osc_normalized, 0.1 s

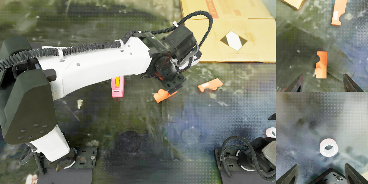R 105 -441 73, 1 -3 -100, -74 -68 1, 78. L 257 -61 127, 24 -41 -88, -87 -49 -1, 68. Camera -30 61 595, 45 1 -89, 1 -100 0

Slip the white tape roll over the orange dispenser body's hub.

[-0.004, -0.008, -0.007, -0.003, 0.000, -0.016, -0.66, -0.001, 0.000, -0.004, 0.004, 0.003, 0.000, -0.47]
